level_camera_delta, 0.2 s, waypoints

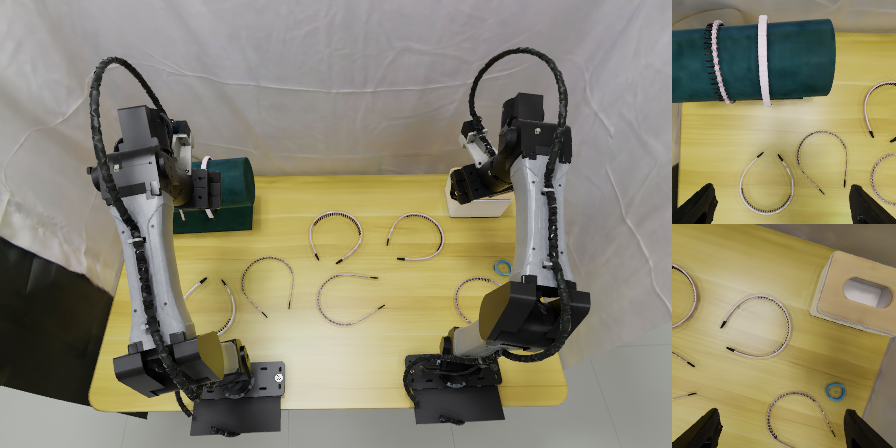R 272 663 471, -9 94 34, 96 -1 29, 78. L -264 615 427, -3 88 48, 100 1 3, 85. Camera 925, 0 86 51, 100 0 0

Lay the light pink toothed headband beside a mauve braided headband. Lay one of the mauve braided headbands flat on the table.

R480560530490456496487 L560560490485532502484
